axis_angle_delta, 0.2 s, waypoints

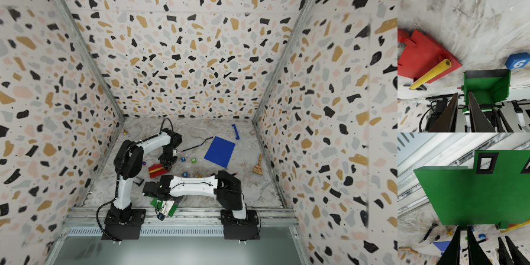R 84 42 84, 19 -7 -98, 44 90 2, 12. L 244 107 66, -40 6 -91, -25 -97 4, 20. Camera -133 -52 872, 64 -3 -76, 0 -100 4

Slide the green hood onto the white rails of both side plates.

right position: -0.4 0.8 0.3; rotation: -0.12 -0.34 0.93 5.7; gripper: 0.0
left position: -1.8 0.0 0.0; rotation: 0.64 0.77 0.05 7.0; gripper: 2.0
